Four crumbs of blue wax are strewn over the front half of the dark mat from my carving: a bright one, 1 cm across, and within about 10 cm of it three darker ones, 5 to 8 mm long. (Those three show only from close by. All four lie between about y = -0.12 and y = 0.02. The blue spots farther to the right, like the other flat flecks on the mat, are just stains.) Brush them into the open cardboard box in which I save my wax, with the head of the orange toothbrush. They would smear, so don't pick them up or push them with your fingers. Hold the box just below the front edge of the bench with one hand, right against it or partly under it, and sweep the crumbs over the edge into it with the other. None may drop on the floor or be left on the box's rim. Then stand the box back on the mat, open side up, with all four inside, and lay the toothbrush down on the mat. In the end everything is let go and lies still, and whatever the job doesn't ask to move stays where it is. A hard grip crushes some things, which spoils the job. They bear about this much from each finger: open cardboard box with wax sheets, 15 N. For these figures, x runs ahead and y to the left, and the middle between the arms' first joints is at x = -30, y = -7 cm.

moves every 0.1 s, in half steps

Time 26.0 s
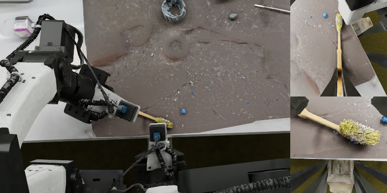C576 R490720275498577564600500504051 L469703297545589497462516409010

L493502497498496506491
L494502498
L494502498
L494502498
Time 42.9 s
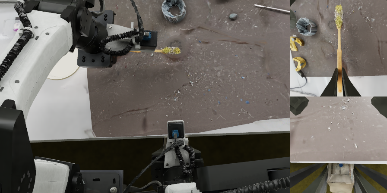C576 R499719275498577564600500503051 L471692324526596511494513401010

R501498464 L501522552480488492491
R501494466 L505524553476486490491
R498464478 L506530545478488491491
R498436488497506501500 L505536532480490492491
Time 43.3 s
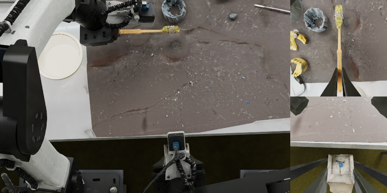C576 R500718270498576565600498505051 L471697334530595503501503400010

R500442496497506501500 L503528510483494493491
R494426498497504503500 L504526500489496496491
R499422497 L504524495493498497491
R501432498 L504520495
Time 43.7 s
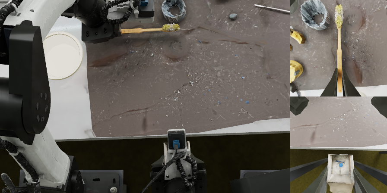C576 R499708270498576565600500504051 L471700335531595499503497400010

R499422497 L503524497
R503418499 L503522499
R501428498 L503520499
R505430519 L503518499
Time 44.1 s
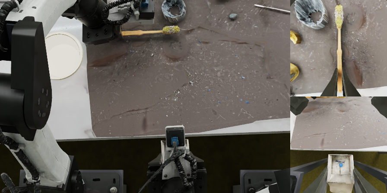C576 R499697270498576565600500504051 L471702335531595497503496400010

R513436542 L502516501
R511448539 L503516499
R513464555 L503516499
R515480566 L503514499
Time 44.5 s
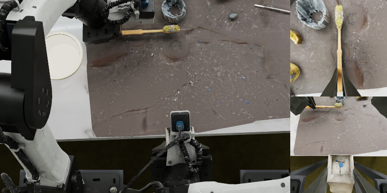C576 R501691277500577564600499501051 L471702335532595498504497400010

R520484585499494502500 L501514496
R511490560499492504500 L501510496
R509494553500484506500 L501506496500500500514
R514498557500482506500 L501502498500500500510
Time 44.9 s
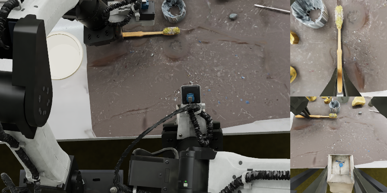C576 R507690287502577564600496502051 L471704335532595498504496400016

R530500570499482508500 L501500498500500500508
R510496551498484510500
R502494548500480511500 L500498500500500500512
R506496556500478511500 L501498498500500500512
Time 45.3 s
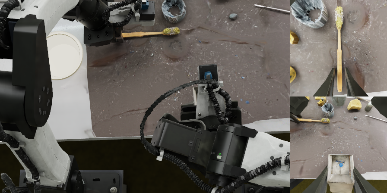C576 R516691296501577563600494505051 L471704335532595498504496400028

R524498570499478513500 L500498500500500500507
R505492553501478513500
R496490554503474514500 L500486500
R495490561505472515500 L500472500
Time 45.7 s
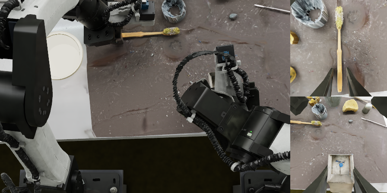C576 R524693304500580561599493508051 L471704335532595498504496400031

R515490575505474515500 L500460500
R498482559509474516500 L500460500
R492478564510470517500 L495444502502500501508
R494478569512470518500 L488432502502500501508
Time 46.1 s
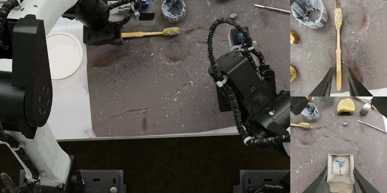C576 R531695311497582558599494513051 L471702334532595496504494400037

R508480578515474517500 L486422503
R497482568514474514500 L484428502
R482490555516474515500 L482432497502502501509
R476492549518476516500 L481434493502502501509
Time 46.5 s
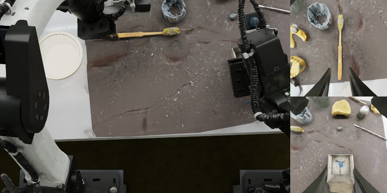C576 R536697317493583556598496518051 L469696335532595497506494400045

R479494548518482516500 L481434494502504501505
R480494544518484514500 L483434495504504500500
R481488542520486514500 L484440496504506500500
R482486534518488514500 L490450494504506500500
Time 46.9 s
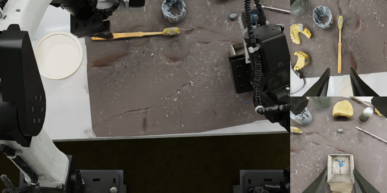C576 R536699320490582557598497522051 L467691335532595496506494400047

R484490528515490512500 L493458495504506500500
R483496526513492511500 L495462496504504500500
R484500524513494511500 L496462499506504500500
R486506520511494511500 L496462500506504500500
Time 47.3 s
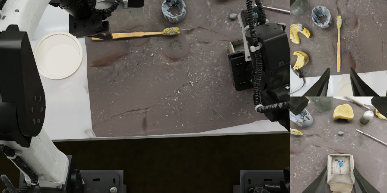C576 R535699322489580559597497523051 L467691335532595496506494400047

R488506515509494510500 L496462500506504500500
R489504511507494509500 L496468500506504500500
R489504506505494509500 L496482499
R490502504503494508500 L497496497
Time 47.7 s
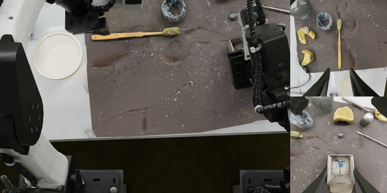C576 R535700323488579560597498522052 L467686335532595498504497400047

R490502504503494508500
R490502503503494508500
R490502503503494508500
R490504503503494508500
R490502503503494508500
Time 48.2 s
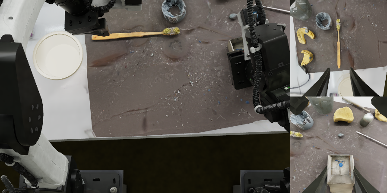C576 R535700323488579561597498522052 L467686335532595498503496400047

R490502503503494508500
R490502503503494508500
R490502503503494508500
R490502503502494505500
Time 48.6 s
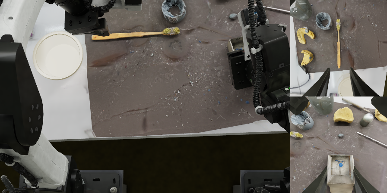C576 R535700323487578561597498522052 L467686335532595498503497400047

R490502503502494505500
R490502503502494505500
R491502501502494505500
R491502501502494505500
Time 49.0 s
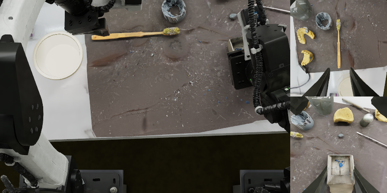C576 R535700323487578561597498522052 L467686335532595498503497400047

R491502501500494504514
R491502501500494504510
R491498505502494505505
R491488512506496507500
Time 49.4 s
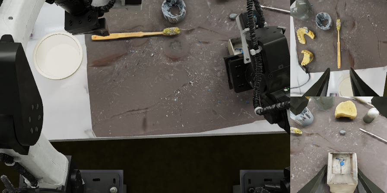C576 R535702321486580559597499524062 L467686335532595498503497400047

R493486512507498505500
R495486513507500503500
R497486514507500503500
R497488512507500503513
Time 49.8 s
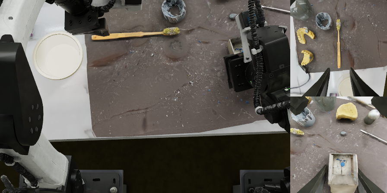C576 R534701322484579559597500525065 L467686335532595498503497400047

R498490510506500502513
R500492506504500501507
R499496502
hold
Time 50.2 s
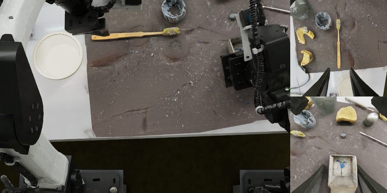C576 R534701323484578561597501525075 L467686335532595498503496400047

hold
R501478496
R504458491
R506440481500500500506
R508436473496500499506
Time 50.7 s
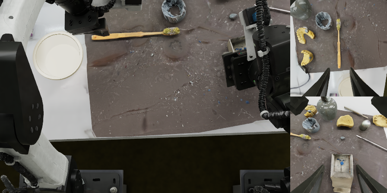C576 R534694322482575564597501525078 L467686335532595498503496400047

R510438465493500497500
R511446455489500496500
R512470459487502495500
R508492469485502494500
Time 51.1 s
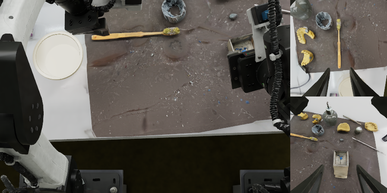C576 R535684319482574565597501525080 L467686335532595498503497400047

R506506481487502495500
R503502488489502496500
R500496494494502498500
R499494497
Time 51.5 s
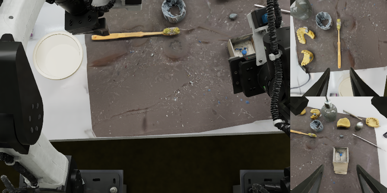C576 R536685317483577562597501525080 L467686335532595498503497400047

R498494499
hold
hold
hold
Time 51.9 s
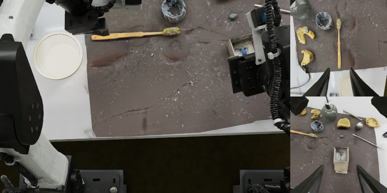C576 R536685316484577561597501525080 L467686335532595498503497400047

hold
hold
hold
hold
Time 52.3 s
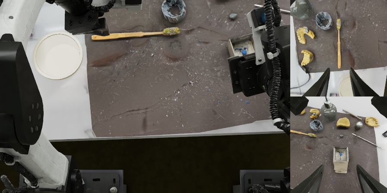C576 R536685316484578561597500524080 L467686335532595498503497400047

hold
hold
hold
hold
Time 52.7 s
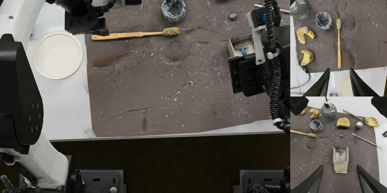C576 R536685316484578561597500524080 L467686335532595498503497400047

hold
hold
hold
hold
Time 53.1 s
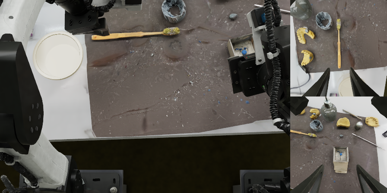C576 R536685316484578561597500524080 L467686335532595498503497400047

hold
hold
hold
hold
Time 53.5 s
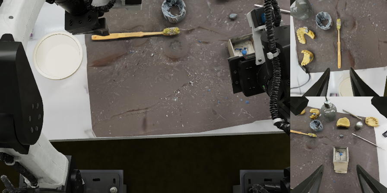C576 R536685316484578561597500524080 L467686335532595498503497400047

done
